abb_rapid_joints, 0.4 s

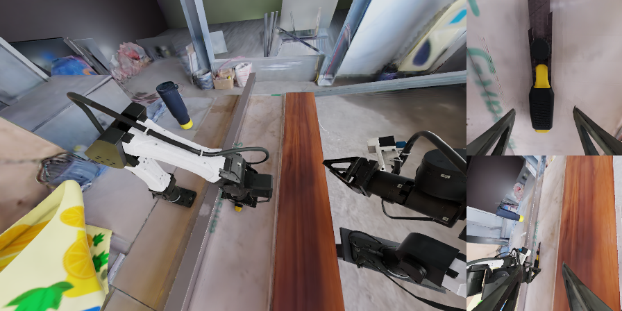R joints 51 36 29 -21 -2 60, 167 -171 184, 54 70 -46, 14 -62 -77, 57. L joints -81 102 64 -52 -3 -81, 55 86 25, 6 1 -100, 0 -100 -1, 82. Camera -82 3 551, 51 27 -82, 29 -95 -13
T_ROB_R: MoveAbsJ [50.6,36.0,28.5,-20.9,-1.5,60.2], vmax, fine, tool0;
T_ROB_R: g_MoveTo 57.1;
T_ROB_L: MoveAbsJ [-81.3,102.1,64.0,-52.4,-3.4,-81.2], vmax, fine, tool0;
T_ROB_L: g_MoveTo 82.3;

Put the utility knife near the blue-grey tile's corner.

T_ROB_R: MoveAbsJ [50.5,36.0,28.5,-20.5,-1.6,60.2], vmax, fine, tool0;
T_ROB_R: g_MoveTo 57.3;
T_ROB_L: MoveAbsJ [-81.3,103.0,62.7,-50.4,-3.4,-81.2], vmax, fine, tool0;
